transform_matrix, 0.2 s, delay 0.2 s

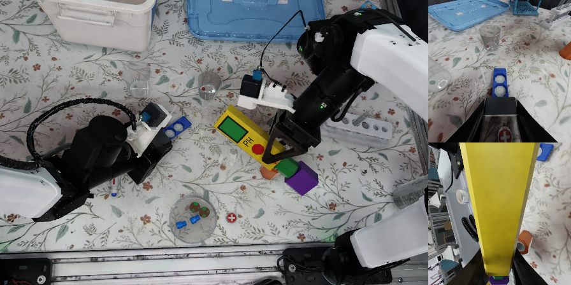R 192 -167 120, -41 49 -77, 74 -32 -60, 35. L 249 25 21, 52 -64 -57, -76 -65 4, 44. Camera -1 3 694, 34 -12 -93, -4 -99 11
right matrix: 0.538 0.735 -0.412 0.192 0.812 -0.321 0.487 -0.167 0.226 -0.597 -0.770 0.120; gripper: 0.035
left matrix: 0.392 -0.761 0.516 0.249 -0.415 -0.647 -0.640 0.025 0.821 0.037 -0.570 0.021; gripper: 0.044

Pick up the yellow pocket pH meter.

right gripper: 0.000
left matrix: 0.396 -0.767 0.505 0.248 -0.416 -0.640 -0.646 0.024 0.818 0.045 -0.573 0.021; gripper: 0.067
